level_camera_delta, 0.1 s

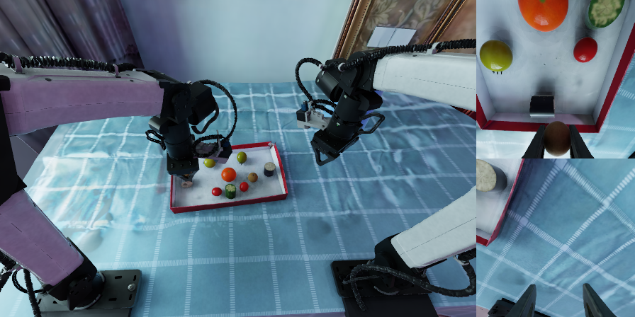R 232 442 345, 0 100 -2, 77 1 63, 47. L -124 474 313, -1 100 -2, 20 -2 -98, 24. Camera 551, 1 80 61, 100 -1 0

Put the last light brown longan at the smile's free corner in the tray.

R520491491500508500501 L523498505502499499496
